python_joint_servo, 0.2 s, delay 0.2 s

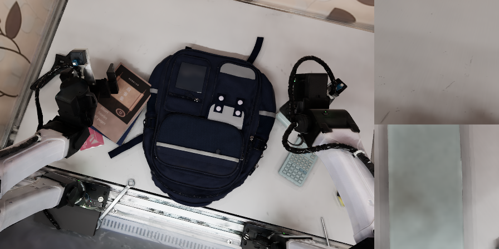R joints 14 99 66 -39 23 45, 376 -278 84, 38 -30 -87, -57 -82 4, 48. L joints -6 82 20 34 -21 -6, 358 325 96, 86 26 -44, 26 -96 -6, 93. Camera 154 1 749, 16 4 -99, 24 -97 0
right.servo_j([0.238, 1.734, 1.152, -0.672, 0.404, 0.779])
right.gripper.move(0.048)
left.servo_j([-0.108, 1.423, 0.341, 0.597, -0.360, -0.112])
left.gripper.move(0.093)

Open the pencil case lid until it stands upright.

right.servo_j([0.181, 1.834, 1.128, -0.491, 0.356, 0.691])
